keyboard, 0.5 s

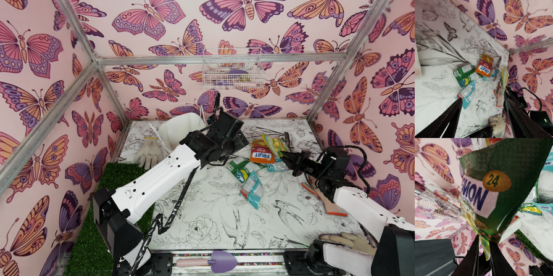R 303 608 409, -62 30 72, -24 80 -54, 17. L 93 516 394, 43 69 59, 76 -63 18, 72. Camera 798, -1 77 64, 100 1 0

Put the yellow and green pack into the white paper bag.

R> d1 x4 L> d48 f20 w4 i2 q1 l7
